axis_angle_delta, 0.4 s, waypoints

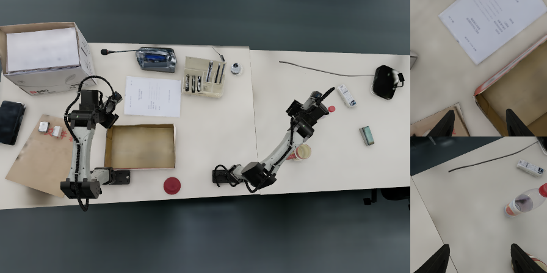R 308 -583 285, 57 -39 -72, -52 -85 6, 72. L 279 271 213, 30 -20 -93, -63 -78 -3, 61. Camera 9 8 1331, 15 -14 -98, -1 -99 14

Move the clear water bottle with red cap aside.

right position: 1.4 -17.9 -1.9; rotation: -0.31 -0.51 -0.80 25.6; gripper: 7.2
left position: -0.3 -7.0 -7.0; rotation: -0.01 0.06 -1.00 31.9; gripper: 6.0
